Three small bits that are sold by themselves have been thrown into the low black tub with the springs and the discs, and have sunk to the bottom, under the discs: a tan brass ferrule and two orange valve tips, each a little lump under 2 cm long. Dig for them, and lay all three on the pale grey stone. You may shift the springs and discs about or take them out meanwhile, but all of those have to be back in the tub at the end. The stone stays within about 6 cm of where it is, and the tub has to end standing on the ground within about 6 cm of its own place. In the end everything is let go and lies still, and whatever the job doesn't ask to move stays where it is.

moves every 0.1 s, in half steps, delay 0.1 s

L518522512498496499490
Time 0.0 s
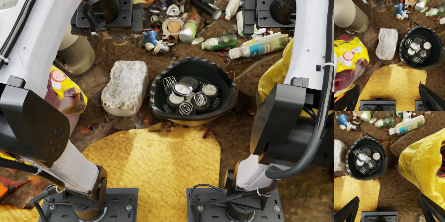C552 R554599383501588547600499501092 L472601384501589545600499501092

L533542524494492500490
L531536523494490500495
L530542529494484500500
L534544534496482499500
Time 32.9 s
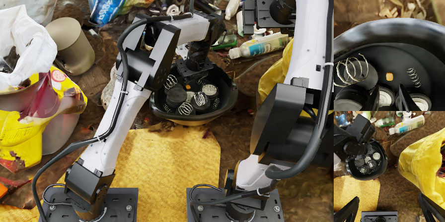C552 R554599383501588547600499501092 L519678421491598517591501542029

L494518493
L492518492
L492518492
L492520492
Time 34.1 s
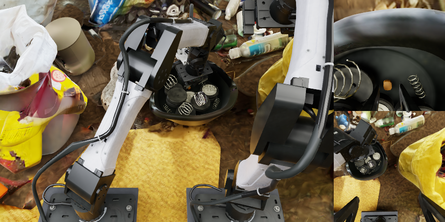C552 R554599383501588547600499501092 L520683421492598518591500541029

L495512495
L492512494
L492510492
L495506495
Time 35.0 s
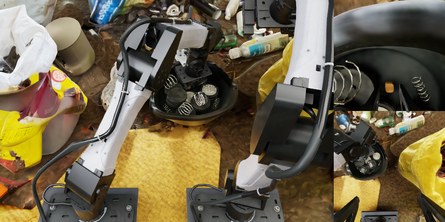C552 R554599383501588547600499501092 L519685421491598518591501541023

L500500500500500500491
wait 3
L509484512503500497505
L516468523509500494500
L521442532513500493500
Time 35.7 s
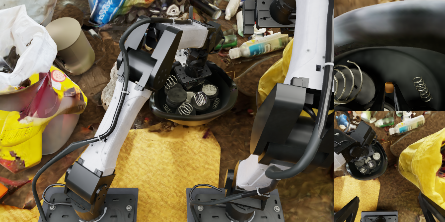C552 R554599383501588547600499501092 L519684421491598517591501541013

L524416537516500490500
L521392532514500490500
L515374525513502493500
L496364518513504493500
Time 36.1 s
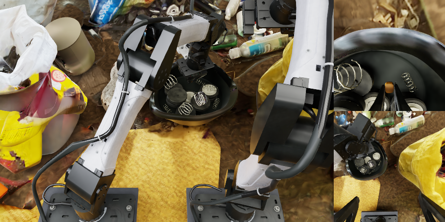C552 R554599383501588547600499501092 L520677423492598519591499541013

L479360514513504493500
L453378502509504494500
L440392499509504494500
L431414483505506497500
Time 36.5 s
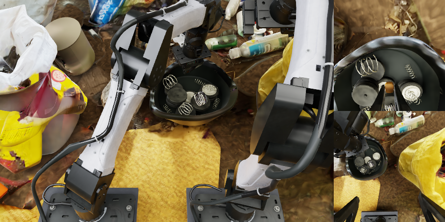C552 R554599383501588547600499501092 L515665423491598518591501540013

L426444472499506498500
L426460470499508498500
L434466478501506496500
L433462481505508495500
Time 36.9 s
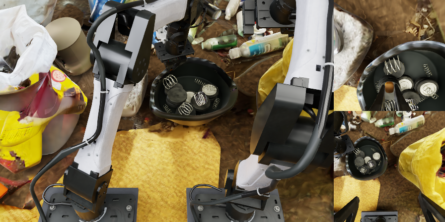C552 R554599383501588547600499501092 L501661418489598515592505539013

L432460485506508492500
L445460488506508492500
L441462489508508492500
L438466485509510494500
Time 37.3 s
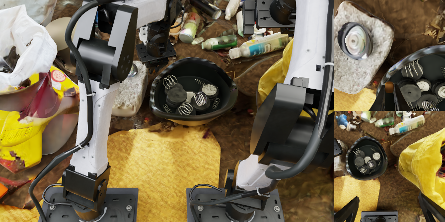C552 R554599383501588547600499501092 L489661416489598514592505538013

L446466485507508494500
L447472489507508494500
L452480492508508492500
L451486488506508492500
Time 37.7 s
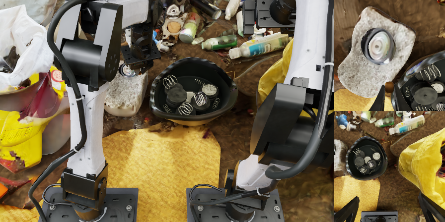C552 R554599383501588547600499501092 L479661414489598515593505537013

L469480492507508494500
L489486497509508494500
L501492502509506494500
L499496498507504494500
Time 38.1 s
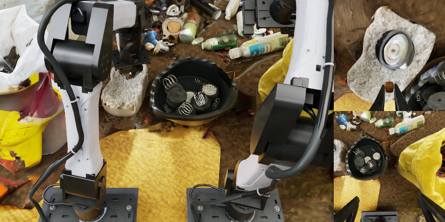C552 R554599383501588547600499501092 L472664412490598514594504534013

L498494501507502494500
L498494501507502494500
L500494500507502494500
L500494500507502494500
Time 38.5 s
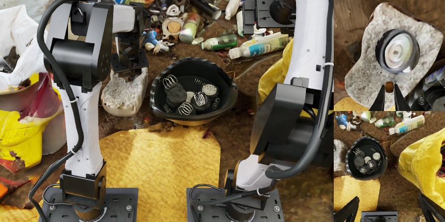C552 R554599383501588547600499501092 L471667412490598515594504534013

L500494500507502494500
L501492502507502494500
L502486501505502495500
L502488499505500495500
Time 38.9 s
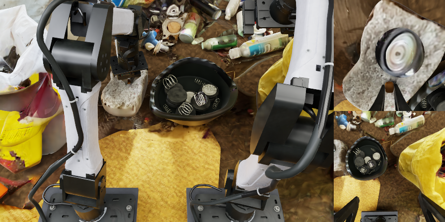C552 R554599383501588547600499501092 L471669412491598516594504533013

L502486501505500495500
L502486499505500495500
L502486501505500495500
L502486501505500495500
L502486501503500495500
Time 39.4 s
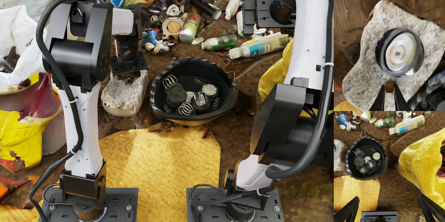C552 R554599383501588547600499501092 L471669412491598516594503533013

L502488501
L502486501
L502488501
L502492501
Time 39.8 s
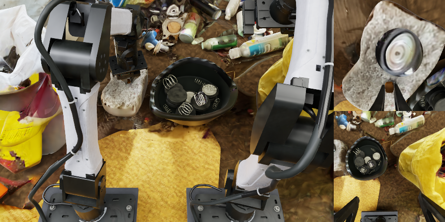C552 R554599383501588547600499501092 L471668412493598517594501533013

hold
hold
hold
L506486509504500499540
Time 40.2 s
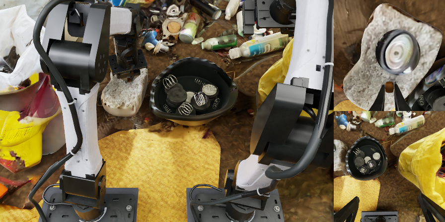C552 R554599383501588547600499501092 L471667412493598518594501533013

L513474517510500497540
L525452522512498497540
L536434528515498496523
L558432516510494497512
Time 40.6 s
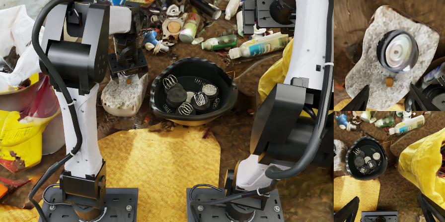C552 R554599383501588547600499501092 L472665412493598519594500533067

L576438496503492497500
L561456496502492499500
L564470498504488499500
L569478494502486501500
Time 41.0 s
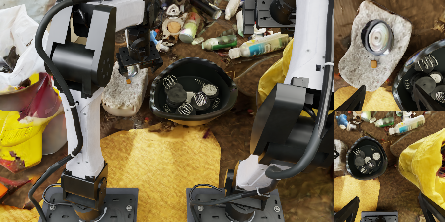C552 R554599383501588547600499501092 L481658410495598517594500533074

L574484491501486502500
L581494493501486502500
L578506496501484504500
L576514496499484504500
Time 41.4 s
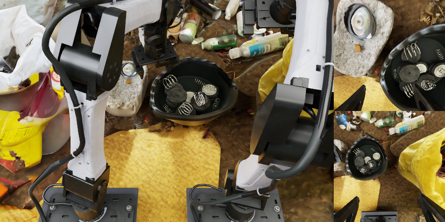C552 R554599383501588547600499501092 L493654406496599516594499535074

L558514499499484504500
L543524505502484506500
L531532508503486505500
L529538507502488506500
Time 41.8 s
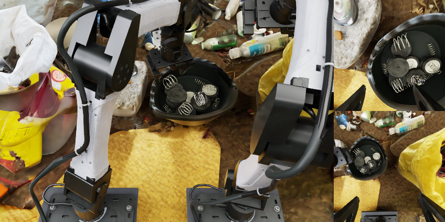C552 R554599383501588547600499501092 L502655404495599514592499539074

L525536508502490506500
L520534507502492506500
L519532509502494506500
L519530507502494506500
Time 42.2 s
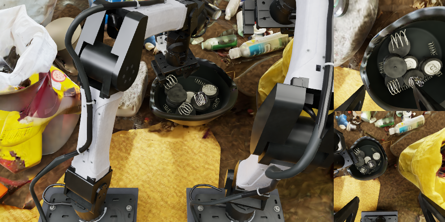C552 R554599383501588547600499501092 L505659404495599513591499542074

L519532507502494506500
L519530507502494506500
L514528507502496506500
L513524509503496505500
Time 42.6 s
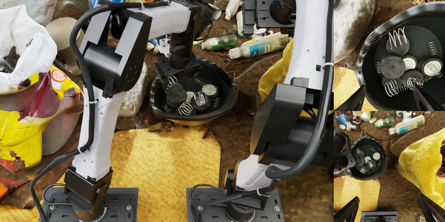C552 R554599383501588547600499501092 L507661403494599513590500544074

L509520510503496505500
L506520507502496506500
L505520505502498508500
L505520505502498508500
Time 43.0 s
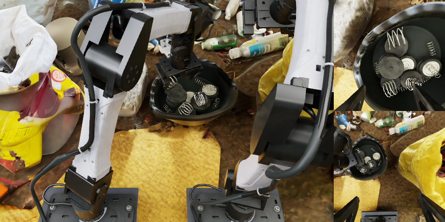C552 R554599383501588547600499501092 L508661404495599513590499544074

L503516505502498506500
L502508506
L502500508
L502498506
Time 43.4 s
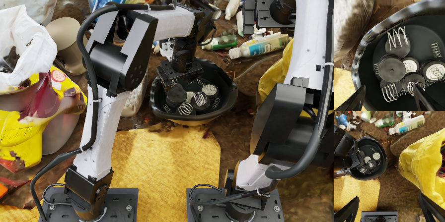C552 R554599383501588547600499501092 L508664404491599513589502545074

L503496505
L503496503
L502498501
hold
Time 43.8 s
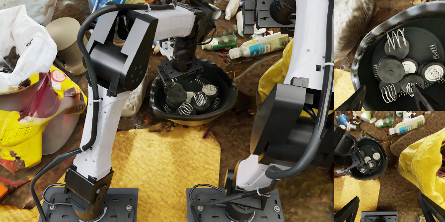C552 R554599383501588547600499501092 L508664404491599514589501545074

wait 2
L499528496
L497550495
L487566483495500503500
L480558472489500507500
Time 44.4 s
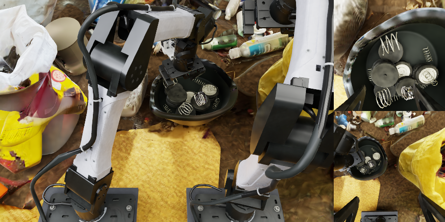C552 R554599383501588547600499501092 L510666407494598518589497545074

L483552476491500504500
L487544483493500504500
L487546481493500504500
L486546479491500504500
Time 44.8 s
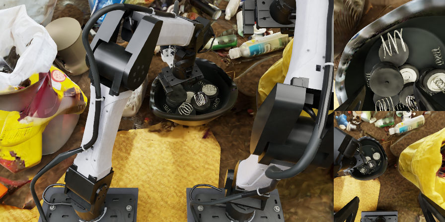C552 R554599383501588547600499501092 L510672406493598517589498545074

L486540479491500504500
L486536479493500504500
L487532481493500504500
L487532483493500504500
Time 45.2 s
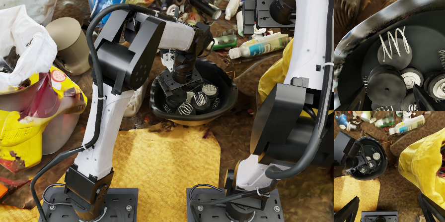C552 R554599383501588547600499501092 L509676406493598517589499545074

L490532486493500504500
L490528486493500504500
L490524484493500504500
L490516486
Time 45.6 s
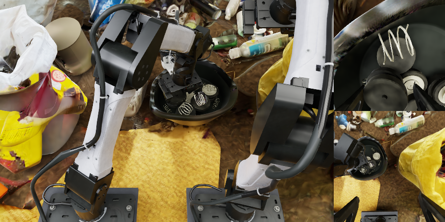C552 R554599383501588547600499501092 L509679406492598516589500545074

L490514486
L491512488
L490512486
L491512488
L493510489
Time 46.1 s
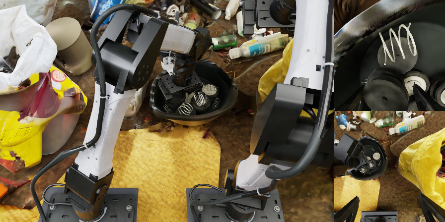C552 R554599383501588547600499501092 L509679405492599515589501545074

L496506493
L497504497
hold
hold
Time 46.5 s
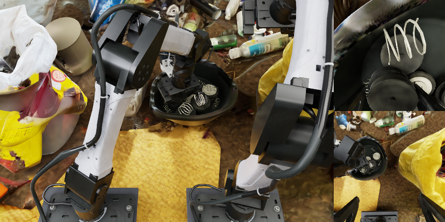C552 R554599383501588547600499501092 L508680404491599514589502545074

hold
L500500500499500498482
L500500500499500498482
L500500500499500498491
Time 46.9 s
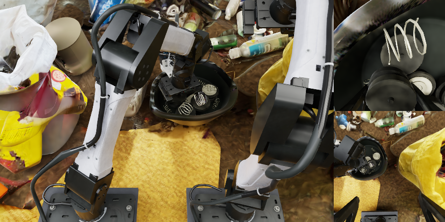C552 R554599383501588547600499501092 L508680404491599514589502545063

L499500498500502500494
L501500498500502500494
L501500498500502500494
L507480511505500497504
L514462523510500491500
L521432532516500490500
L529400540519500487500
L539388554514500490500
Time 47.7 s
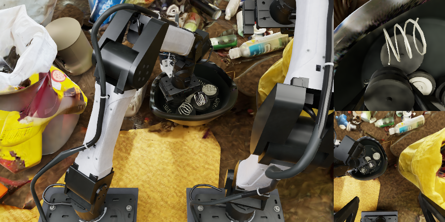C552 R554599383501588547600499501092 L508680404491599514589502545062

L549384568509500494500
L555432576505500497500
L549494568500500500500
L535530545495500503500
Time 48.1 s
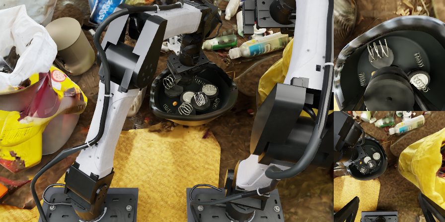C552 R554599383501588547600499501092 L515667414493598516589499545062

L521530523
L515514517
L511504511507500496500
L507512504
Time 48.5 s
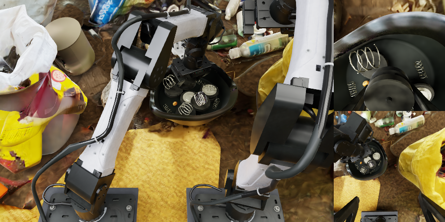C552 R554599383501588547600499501092 L517674417491599513589503545062

L501514498
L503510497
L503508497
L504508499
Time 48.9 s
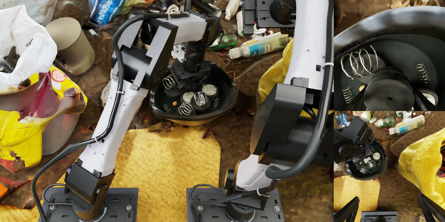C552 R554599383501588547600499501092 L517678417491599513589502545062

L504510499
L504506499
L504502499
L504496501
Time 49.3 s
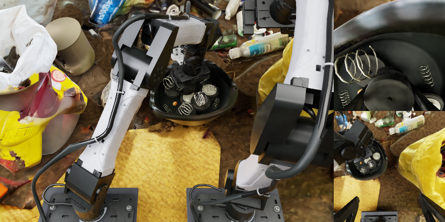C552 R554599383501588547600499501092 L516680416491599513589502545062

L507494502
L507494502
L507494502
L507494502
L505494503
L505494503
L503494503
